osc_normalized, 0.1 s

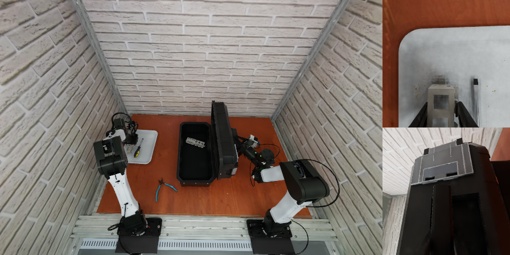R 393 -168 209, 77 62 13, -1 22 -98, 22. L 489 453 33, 48 -4 -88, -8 -100 0, 34. Camera -104 79 884, 64 -1 -77, 1 -100 2

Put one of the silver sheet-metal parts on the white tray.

[0.000, 0.000, 0.000, 0.000, 0.000, 0.000, 1.00, 0.000, 0.000, 0.000, 0.000, 0.000, 0.000, 1.00]
